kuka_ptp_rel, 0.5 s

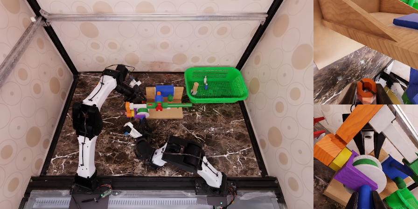R joints 76 127 54 81 68 -52, 300 59 126, 100 2 4, -1 -71 70, 17. L joints -16 131 120 -75 49 -14, 414 63 150, -13 -74 -66, 1 -66 75, 25. Camera -89 -15 912, 53 0 -85, 0 -100 0

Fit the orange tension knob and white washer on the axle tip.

R: PTP_REL {A1 0.02, A2 0.13, A3 0.04, A4 -0.04, A5 0.02, A6 0.03}
R: GRIP(11.5)
L: PTP_REL {A1 0.21, A2 -0.14, A3 -2.19, A4 1.22, A5 -2.19, A6 0.02}
L: GRIP(0.0)
